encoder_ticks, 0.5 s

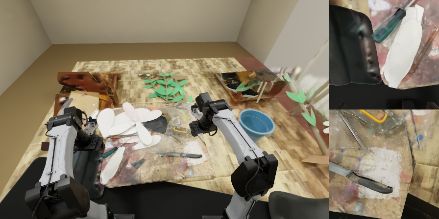R joints 15 105 104 -76 0 -3, 375 -157 190, 21 6 -98, 32 -95 0, 69. L joints 21 89 88 -82 3 22, 274 356 192, 12 -1 -99, -2 -100 1, 76. Camera -48 12 838, 66 1 -75, 1 -100 0
2222,3244,3230,1180,2045,2009,69,2285,3064,3044,1114,2085,2294,76

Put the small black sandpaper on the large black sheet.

done
